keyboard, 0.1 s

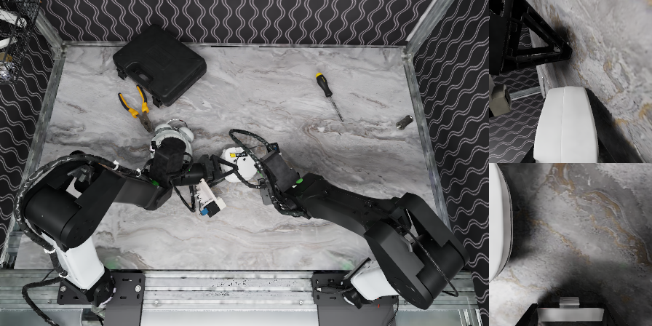R 92 838 265, -10 91 40, 97 0 24, 55. L -28 807 295, 89 40 22, -40 91 -4, 39. Camera 852, 1 93 37, 100 -1 0

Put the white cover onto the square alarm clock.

R> d1 x6 L> x39
